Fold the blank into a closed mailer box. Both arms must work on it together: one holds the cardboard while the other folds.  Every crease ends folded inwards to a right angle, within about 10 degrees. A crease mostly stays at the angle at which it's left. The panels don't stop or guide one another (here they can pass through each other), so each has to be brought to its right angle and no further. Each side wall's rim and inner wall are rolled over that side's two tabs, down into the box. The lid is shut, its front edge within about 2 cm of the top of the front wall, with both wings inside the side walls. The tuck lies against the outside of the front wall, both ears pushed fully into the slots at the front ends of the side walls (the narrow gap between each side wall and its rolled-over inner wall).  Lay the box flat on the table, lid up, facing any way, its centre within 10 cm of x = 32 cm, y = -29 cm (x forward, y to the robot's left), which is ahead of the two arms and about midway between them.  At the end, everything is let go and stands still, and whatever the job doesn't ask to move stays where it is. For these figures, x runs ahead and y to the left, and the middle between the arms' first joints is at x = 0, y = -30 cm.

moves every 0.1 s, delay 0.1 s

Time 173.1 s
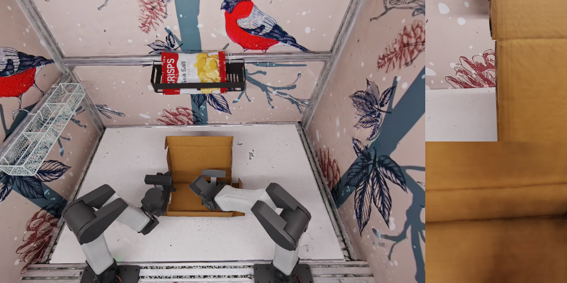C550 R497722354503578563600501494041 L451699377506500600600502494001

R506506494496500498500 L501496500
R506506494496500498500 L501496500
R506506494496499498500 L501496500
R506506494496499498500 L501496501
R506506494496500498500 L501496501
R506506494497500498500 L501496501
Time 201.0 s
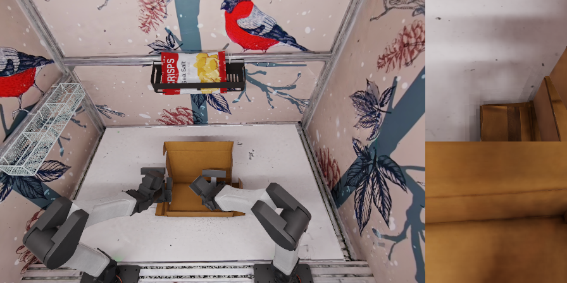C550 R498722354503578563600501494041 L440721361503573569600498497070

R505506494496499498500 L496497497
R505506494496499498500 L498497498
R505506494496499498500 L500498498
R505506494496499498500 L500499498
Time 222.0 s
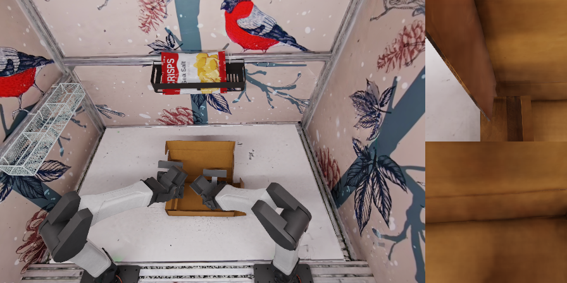C550 R499722355504578563600500493041 L453711359492574567599513498056

R502506493497498498500 L507494506504500496500
R503506493497498498500 L508494506504501496500
R503506493497498498500 L507494507504500496500
R502506493497498498500 L506494506504500496500
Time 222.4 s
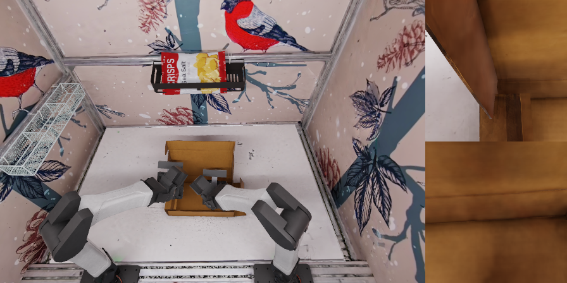C550 R499722355504578563600500493041 L453711359492574566599513498054

R503506493497498498500 L506495505503500496500
R503506493497498498500 L503492505502501496500
R502506493497498498500 L501489504501502496500
R502506493497498498500 L500486501502503495500
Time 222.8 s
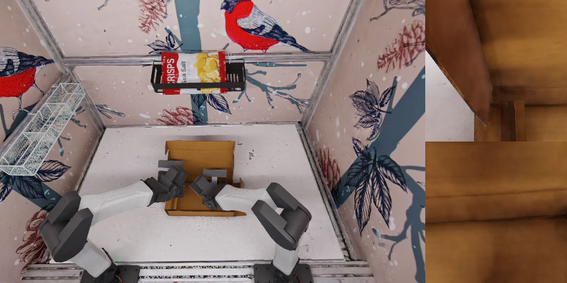C550 R499722355504578563600500493041 L454710360493573568599510498054

R503506493497498498500 L499481500503502494500
R502506493497498498500 L498481498504502494495
R502506493497498498500 L497486497503502495495
R502506493497498498500 L494494496502502496492
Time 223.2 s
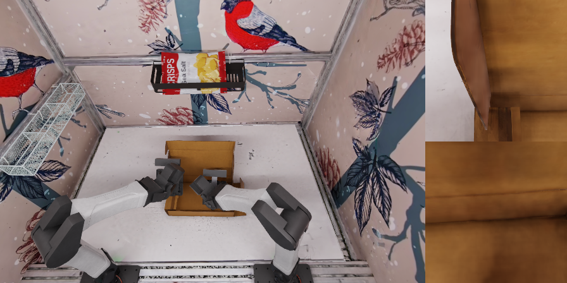C550 R499722355504578563600500493041 L455706361499571570600503498049

R502506493497498498500 L492498497500501498495
R503506493497498498500 L491499498500501499492
R502506493497498498500 L493499499500502500494
R502506493497498498500 L494500498500502500492
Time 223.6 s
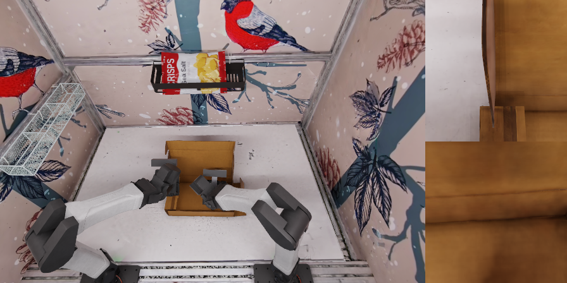C550 R499722355504578563600500493041 L453705360501570571600500499038

R502506493497498498500 L495502498
R502506493497498498500 L496503498
R502506493497498498500 L497504499
R502506493497498498500 L497505499
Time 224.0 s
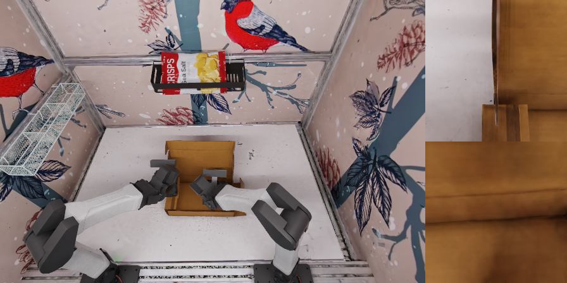C550 R499722355504578563600500493041 L453707360501571571600500498032

R503506493497498498500 L498505499
R502506493497498498500 L498507499
R502506493497498498500 L498509499
R502506493497498498500 L498511499
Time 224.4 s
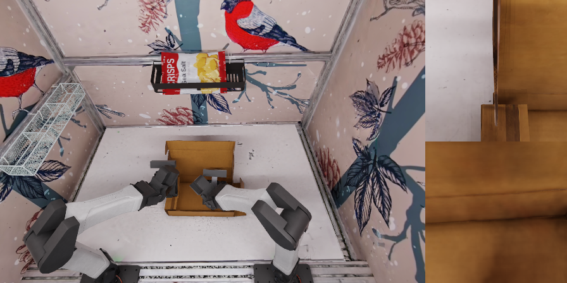C550 R499722355504578563600500493041 L453707360502570572600499498032

R502506493497498498500 L498512498499502502500
R502506493497498498500 L498514498498502503500
R502506493497498498500 L497516497498502503500
R502506493497498498500 L497518497498502503500
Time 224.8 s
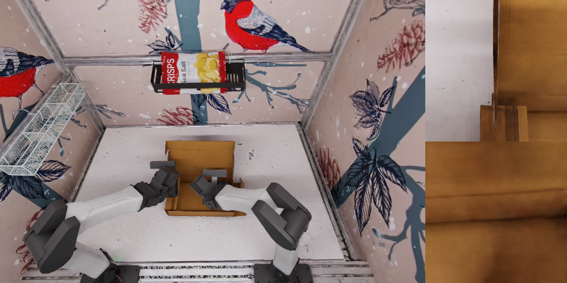C550 R499722355504578563600500493041 L453708361503569572600498498032

R503506493497498498500 L497521497498502503500
R502506493497498498500 L495523496497502504495
R502506492497498498500 L494525494496501504495
R502506492497498498500 L492528493495501505492
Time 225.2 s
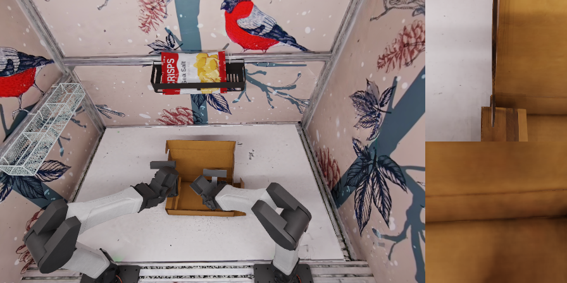C550 R499722355504578563600500493041 L454708362504566575600496498027

R502506492497498498500 L491530492494501505500
R503506492496498498500 L489531490493501506495
R503506492496498498500 L487532489492501507500
R503506492496498498500 L484534488491501508493
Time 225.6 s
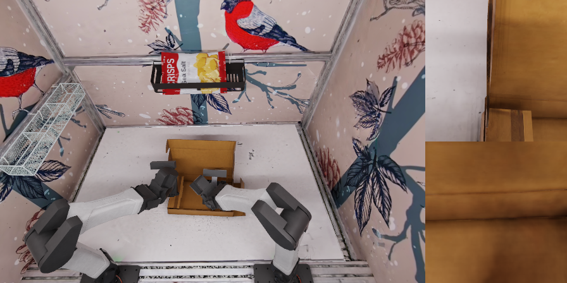C550 R498722355504577563600501493041 L455708363506564576600494497020

R503506492496498498500 L482535488491501509495
R503506492496498498500 L481534487490500509500
R503506492496498498500 L477533487490499511500
R503506492496498498500 L474532486490499512496
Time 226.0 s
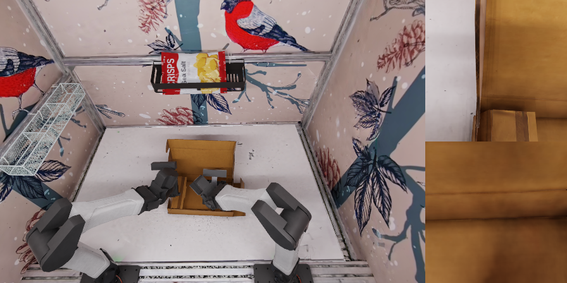C550 R498722355504577563600501493041 L457709363510563577599490495014

R503506492496498498500 L473532486490498512500
R503506492496498498500 L473531486490498512495
R503506492496498498500 L475528487491499512500
R503506492496498498500 L476527486491499512500
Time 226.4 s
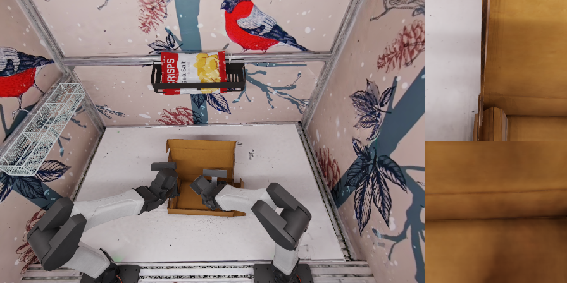C550 R498722355504577563600501493041 L457710363510564576599490495008

R503506492496498498500 L476527486491499512500
R503506492496498498500 L477526487491499512500
R503506492496498498500 L477526487491499512500
R503506492496498498500 L476526487491499512500
R503506492496498498500 L476526486491499512500
R503506492496498498500 L477526486491499512500
R503506492496498498500 L476526487491499512500
R503506492496498498500 L476526487491499512500
R503506492496498498500 L476526487491499512500
R503506492496498498500 L477526486491499512500
R503506492496498498500 L476526486491499512500
R503506492496498498500 L476526487491499512500
R503506492496498498500 L477526487491499512500
R503506492496498498500 L480522489493499510500
R503506492496498498500 L484517491494499508500
R503506492496498498500 L488513493496500506500
R503506492496498498500 L492509495497500504500
R503506492496498498500 L495504497499500502500
R503506492496498498500 L499500498500500501500
R503506492496498498500 L499497498
R503506492496498498500 L498494497
R503506492496498498500 L499490496
R503506492496498498500 L499487495
R503506492496498498500 L497484493498500503522
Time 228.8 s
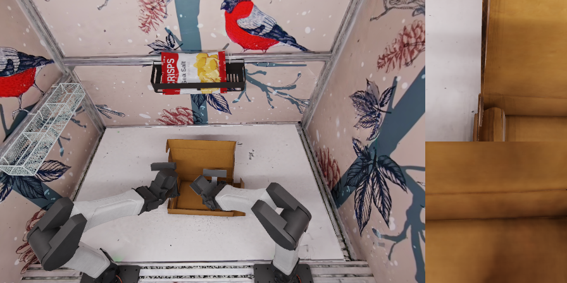C550 R498722355504577563600501493041 L457710363510564576599490495008

R503506492496498498500 L496483493496499506522
R503506492496498498500 L497482495496499507540
R503506492496498498500 L499480498497499506530
R503506492496498498500 L500483498498499506520
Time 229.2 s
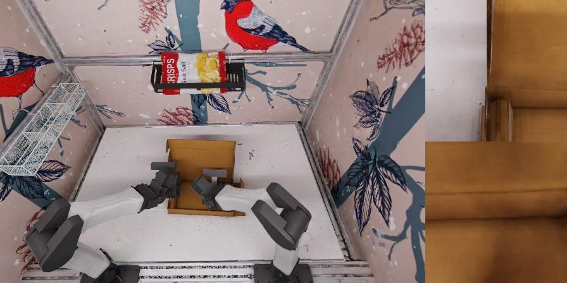C550 R498722355504577563600501493041 L455709362507568573600495496052

R503506492496498498500 L499487496497499507500
R503506492496498498500 L499490497498499505500
R503506492496498498500 L500491499499499504500
R503506492496498498500 L501493500500499503500
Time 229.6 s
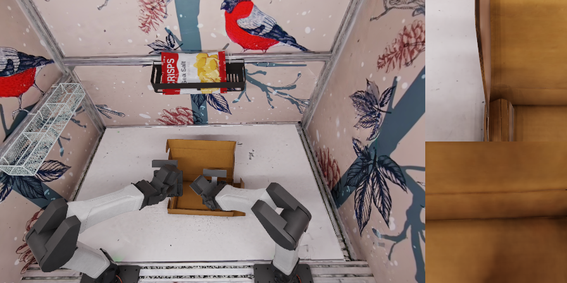C550 R498722355504577563600501493041 L455707361504570571600498496061

R503506492496498498500 L502492501
R503506492496498498500 L504491503
R503506492496498498500 L504491503
R503506492496498498500 L502495502
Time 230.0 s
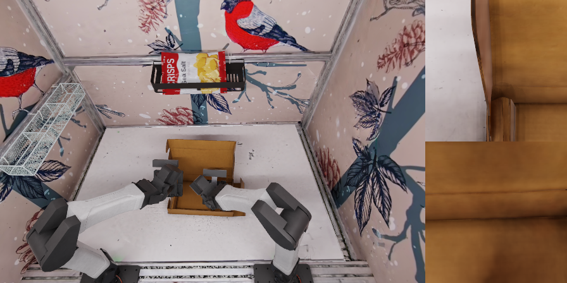C550 R498722355504577563600501493041 L454707360502571570600501496061

R503506492496498498500
R503506492496498498500
R503506492496498498500
R503506492496498498500
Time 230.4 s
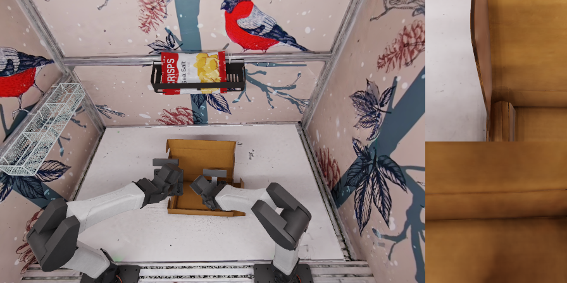C550 R498722355504577563600501493041 L455705361501570571600501497061

R503506492496498498500
R503506492496498498500
R503506492496498498500 L500503503500501499500
R503506492496498498500 L500507507500503499500
R503506492496498498500 L499513506500503499500
R503506492496498498500 L501517505500504499500
R503506492496498498500 L500521504500503498496
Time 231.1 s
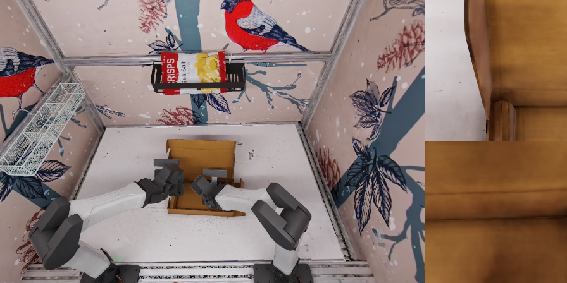C550 R498722355504577563600501493041 L455707361501570571600502497061

R503506492496498498500 L499525501500503499500
R503506492496498498500 L498524500500503499495
R503506492496498498500 L499520500500503498500
R503506492496498498500 L499513502500503498495
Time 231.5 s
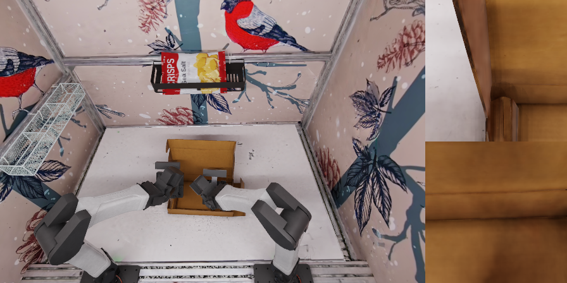C550 R498722355504577563600501493041 L454712362501571571600502497057

R503506492496498498500 L499510502501503498500
R503506492496498498500 L498508501500503498495
R503506492496498498500 L497508500500503498500
R503506492496498498500 L496506499499503499495
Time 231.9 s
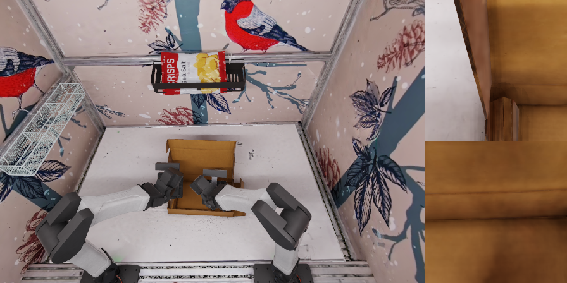C550 R498722355504577563600501493041 L454714362501570571600502497050

R503506492496498498500 L497504499499503499494
R503506492496498498500 L497502498499504499492
R503506492496498498500 L497500498499504499500
R503506492496498498500 L497499498499503499493
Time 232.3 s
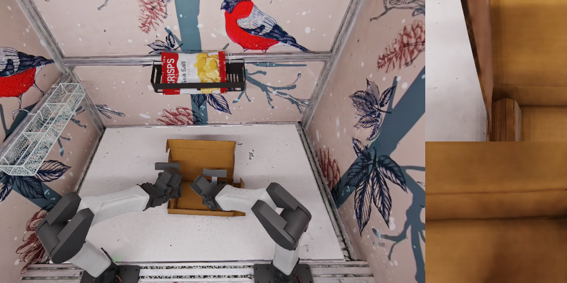C550 R498722355504577563600501493041 L454714362501570571600502497039

R503506492496498498500 L496497498499503499500
R503506492496498498500 L497496498499503499495
R503506492496498498500 L496495498499503499500
R503506492496498498500 L496494498499503499494
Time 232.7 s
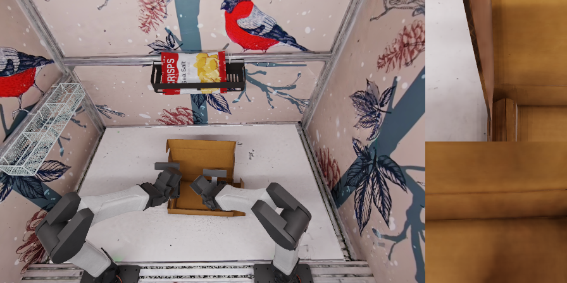C550 R498722355504577563600501493041 L454714363501570571600502497032

R503506492496498498500 L496493498500503499495
R503506492496498498500 L495493498500503499500
R503506492496498498500 L495493498500503499500
R503506492496498498500 L496494499500503498500
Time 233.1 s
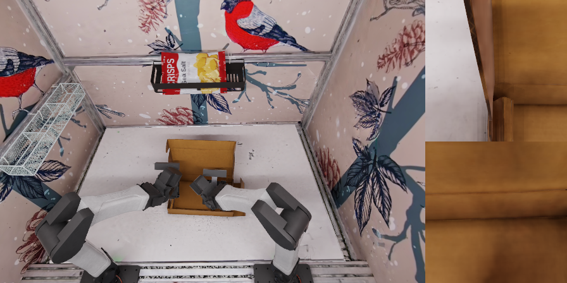C550 R498722355504577563600501493041 L453714362501571571600502496027

R503506492496498498500 L497496498500503498500
R503506492496498498500 L497498498500503498500
R503506492496498498500 L497500498500503498500
R503506492496498498500 L496502498500503498495
R503506492496498498500 L496503498500503498495
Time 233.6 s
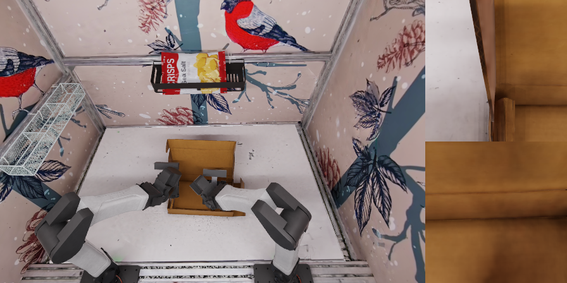C550 R498722355504577563600501493041 L453714363502571571600502496026

R503506492496498498500 L495505498500503499493
R503506492496498498500 L494506498
R503506492496498498500 L495505498500502499495
R503506492496498498500 L494506498
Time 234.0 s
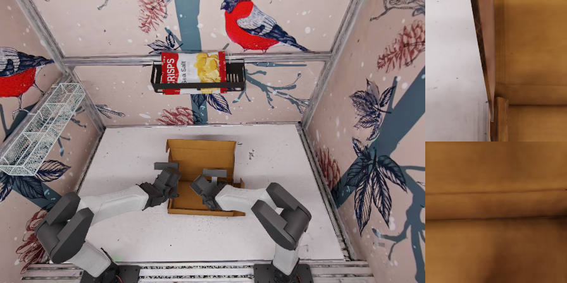C550 R498722355504577563600501493041 L453714363502571571600501496016

R503506492496498498500 L494506498
R503506492496498498500 L495505498
R503506492496498498500 L495505498
R503506492496498498500 L495505498
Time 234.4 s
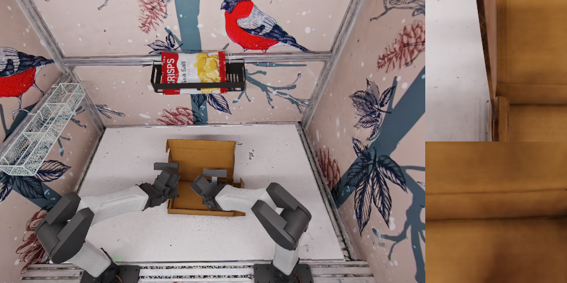C550 R498722355504577563600501493041 L453715363502571571600501496016

R503506492496498498500 L495505498
R503506492496498498500 L496503498
R503506492496498498500 L498500499
R503506492496498498500 L500498500
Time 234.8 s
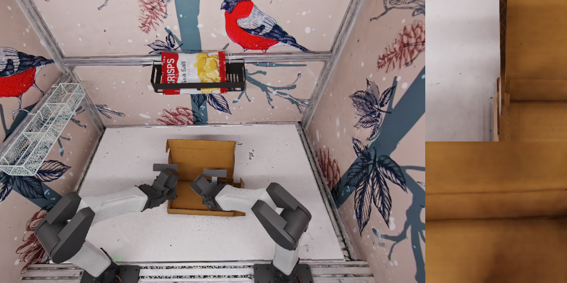C550 R498722355504577563600501493041 L452717362503571570600501495016

R503506492496498498500 L501497500
R503506492496498498500 L501496500
R503506492496498498500 L501496501
R503506492496498498500 L501496501
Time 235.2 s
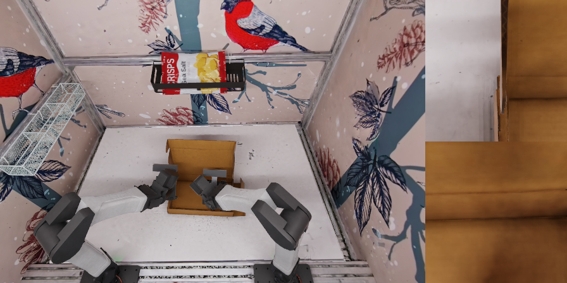C550 R498722355504577563600501493041 L451717362503571570600501494016

R503506492496498498500 L501498501
R503506492496498498500
R503506492496498498500
R503506492496498498500
R503506492496498498500
R503506492496498498500 L500500501
R503506492496498498500 L499500500
R503506492496498498500
R503506492496498498500 L499500500501500500495
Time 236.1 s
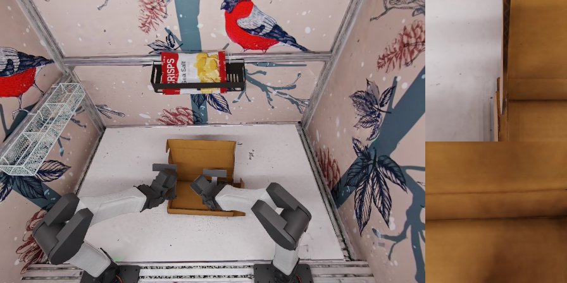C550 R498722355504577563600501493041 L451716362504571570600501494016

R503506492496498498500 L498500501501500500495
R503506492496498498500 L498500500
R503506492496498498500
R503506492496498498500
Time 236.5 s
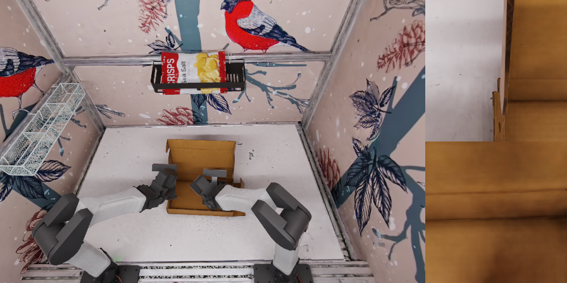C550 R498722355504577563600501493041 L451716362504571571600500494010

R503506492496498498500
R503506492496498498500
R503506492496498498500
R503506492496498498500
R503506492496498498500
R503506492496498498500
R503506492496498498500
R503506492496498498500
R503506492496498498500
R503506492496498498500
R503506492496498498500
R503506492496498498500
R503506492496498498500
R503506492496498498500
R503506492496498498500 L498500499500500500510
R503506492496498498500 L497500498500500500510
R503506492496498498500 L495500499500500500522
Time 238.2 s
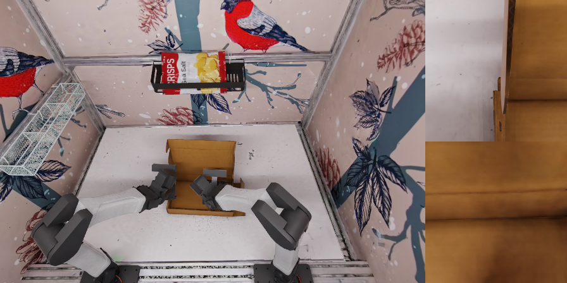C550 R498722355504577563600501493041 L451716362504570571600500494018

R503506492496498498500 L494499501500500500516
R503506492496498498500 L494499502500500500523
R503506492496498498500 L495499501500501499512
R503506492496498498500 L497500500500501499514
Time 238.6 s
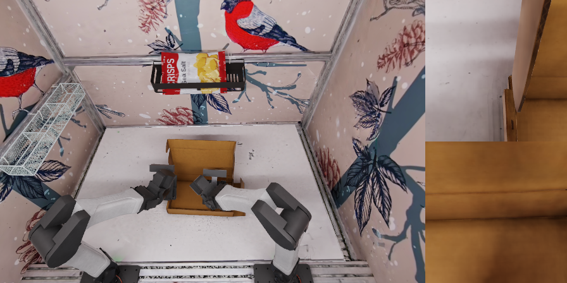C550 R498722355504577563600501493041 L448716362503570571600501495049

R503506492496498498500 L498500500500501499505
R503506492496498498500 L502499501500502498505
R503506492496498498500 L504499502
R503506492496498498500 L505499502
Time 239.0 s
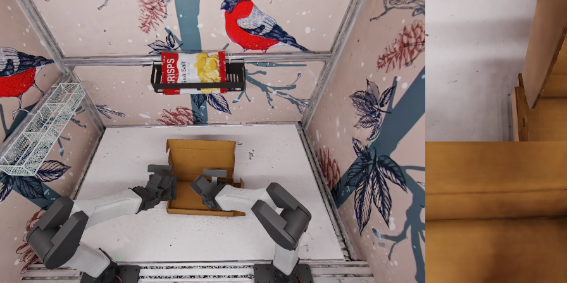C550 R498722355504577563600501493041 L446716361502571571600502495059

R503506492496498498500 L506499502500502497500
R503506492496498498500 L506499501500502497500
R503506492496498498500 L505499501
R503506492496498498500 L505500501
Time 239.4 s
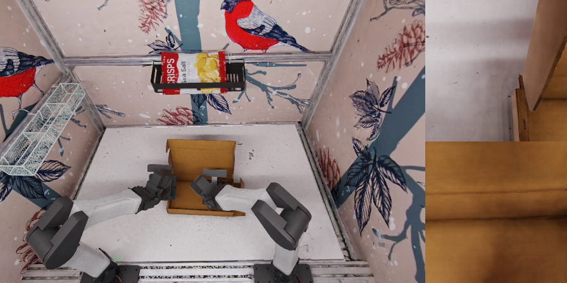C550 R498722355504577563600501493041 L447716362502570571600502495059

R503506492496498498500 L503500501
R503506492496498498500
R503506492496498498500
R503506492496498498500
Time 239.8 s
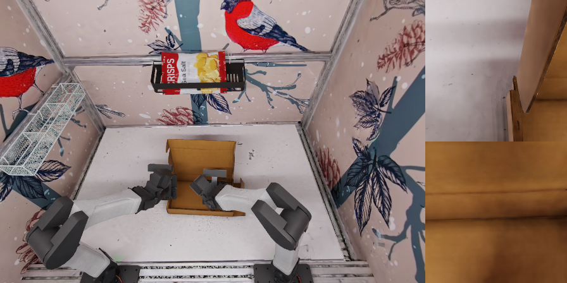C550 R498722355504577563600501493041 L448716362504570571600500494059

R503506492496498498500
R510500485493499494500
R518494478490499490500
R519482476489498490533 L497501499499499502500
R518470476490498491532 L495502498499499503500
R512456480493496497520 L491501497499498507500
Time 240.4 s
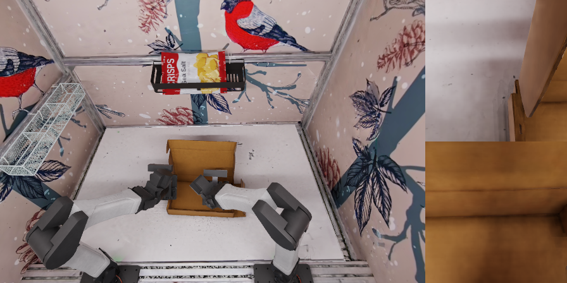C550 R502721352509580559600495492064 L448716362505570571600500494059

R503444486498494503500 L487500497498497510500
R493446498503495507500 L487500497498497510500
R486438509509494515500 L487499497499496513500
R485435514512492521500 L488495498500496516500
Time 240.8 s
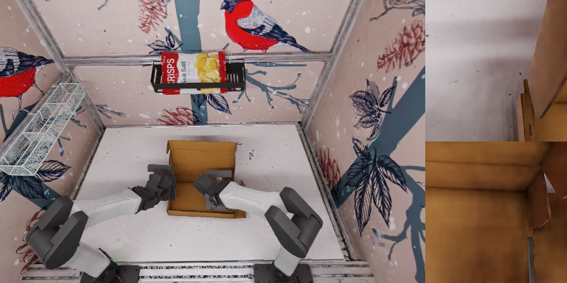C550 R508716344513586549599488495074 L446716361502571571600503494059

R494434515513490526500 L491494499501496519507
R504436515515489530500 L494494500501496521507
R513446514516489531500 L497496500500497521513
R514452515518488531500 L499497499500497521508
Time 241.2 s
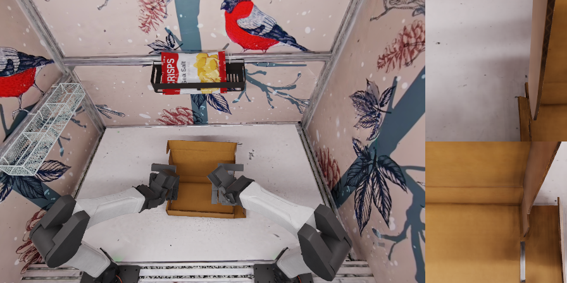C550 R511704345497585552600505498074 L445715361493569572599514496066

R512456520521489532500 L502498499500498519505
R511457525525491532500 L506499499500499516500
R509462531528495530500 L509501500500499513500
R508465535530498528500 L510503501500499510500
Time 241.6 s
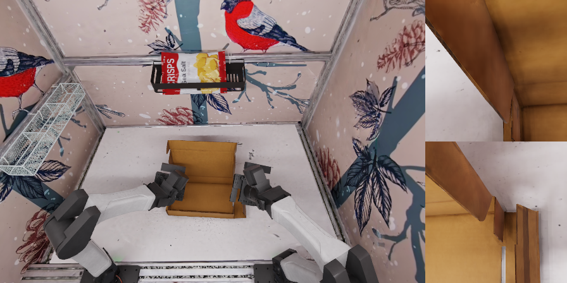C550 R523701345476579557595531498074 L448714362485567572596527495074

R503471536529499525500 L510504502501499507500
R502474537529501522500 L509505501501500505500
R499477535526502517500 L506505501501499503500
R499480533523504514500 L506504502
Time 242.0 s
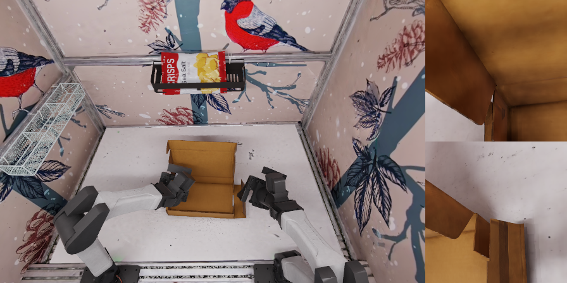C550 R530705349464566566585552495074 L452715362483567572594532493074

R498484531519504510500 L505504503
R499487529516504507500 L505504503
R499481527516503505500 L505502503
R499479528515503503500 L505502503502499501500
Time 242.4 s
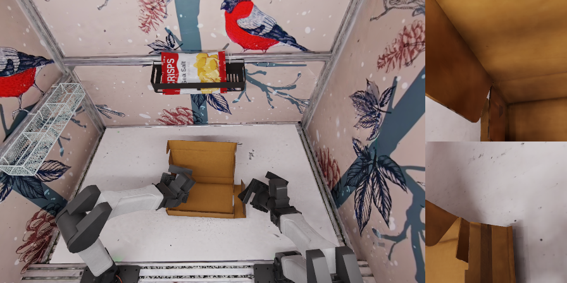C550 R531713351461561569580560492074 L452717362482567572594533492074

R498479528515503502500 L505502503
R498479527514503501500 L504502502
R497481525513502501500 L503503501
R498480525513502500500 L503504501501499502500
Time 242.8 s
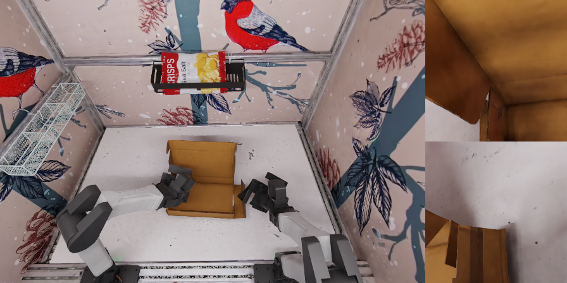C550 R531716352461561569579561491074 L452717362482567572594533492074

R497480525512502500500 L502505500
R497482522511502500500 L502505500
R500500500500500500500 L500500500500500500500
R500500500
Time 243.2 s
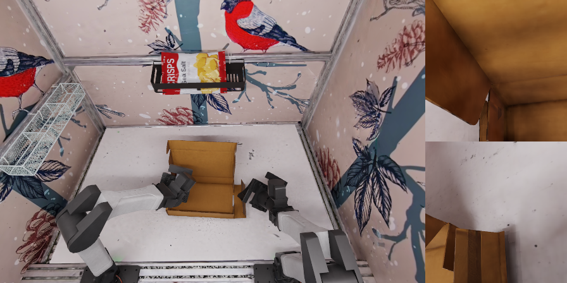C550 R531717353461561569579561491073 L452717362483567572594533493074

R501498500
R500498499 L502500499
R500497499 L502500499
R500497499 L502500499
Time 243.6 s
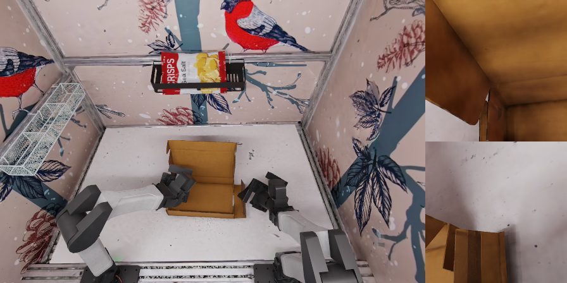C550 R531716353460560569578562491073 L452717362483567572594533493074

R500496498 L502501499500500501500
R501495497 L502502499500499503500
R501493496 L502503499
R502492496 L502503499
R499492498504501498500 L500504500500498503500
R496491501509501497500 L499504501500498503500
R495491505509501497500 L499504501500498502500
